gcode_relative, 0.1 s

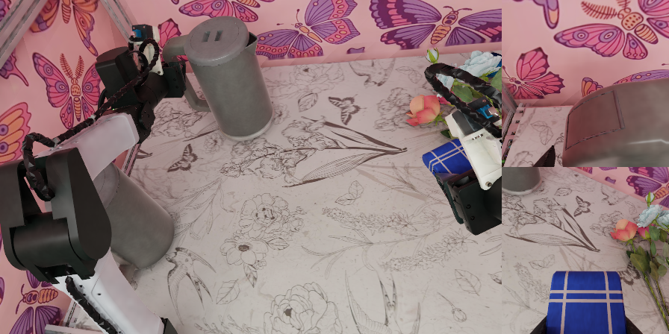R 284 -129 225, 72 33 -61, 48 -87 9, 52. L 568 389 193, 94 -3 -34, -4 -100 0, 45. Camera -2 4 700, 50 27 -82, 14 -96 -23

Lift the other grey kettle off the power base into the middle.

T1 G91 G1 X0.0 Y0.0 Z0.0 A0.0 B0.0 C0.0 S10.4
T2 G91 G1 X0.5 Y0.1 Z-1.0 A0.0 B0.0 C0.0 S43.5
